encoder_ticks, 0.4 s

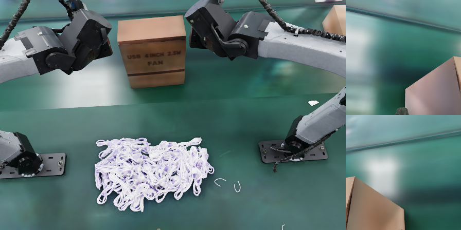R joints 56 85 72 -36 34 47, 296 -130 231, 78 14 -61, 2 -98 -21, 0. L joints -57 81 70 -41 -38 -53, 283 157 230, 78 -7 -62, 7 -98 20, 0. Camera -235 -30 809, 43 -1 -90, -6 -100 -2
2683,3010,2870,1641,2435,2587,0,1402,2968,2843,1586,1614,1445,0

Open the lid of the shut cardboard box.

2696,3047,2890,1674,2430,2589,0,1389,3014,2870,1623,1619,1448,0
